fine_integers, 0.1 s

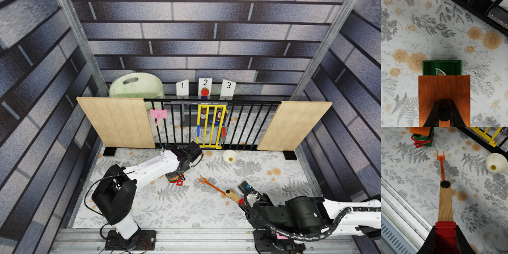R 87 -133 189, 50 39 -77, 66 -75 5, 23. L 275 138 91, 35 22 -91, 53 -85 0, 14. Camera -128 70 886, 64 -1 -77, 0 -100 1
8705,-13282,18927,-25947,-10035,-9591,2301,27474,13772,9061,-28512,-8093,-6105,1420

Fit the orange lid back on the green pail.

8702,-13281,18923,-25924,-10057,-9570,0,28236,14314,7762,-28433,-8041,-6102,0
